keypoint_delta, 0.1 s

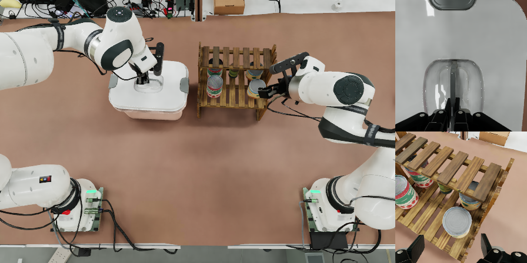R 259 778 453, -25 82 51, 89 0 45, 82. L -224 859 532, 0 100 1, -7 1 -100, 8. Camera 1063, -1 94 33, 100 1 0

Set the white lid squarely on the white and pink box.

R500500500504500502496501498 L501505501502499508501500492
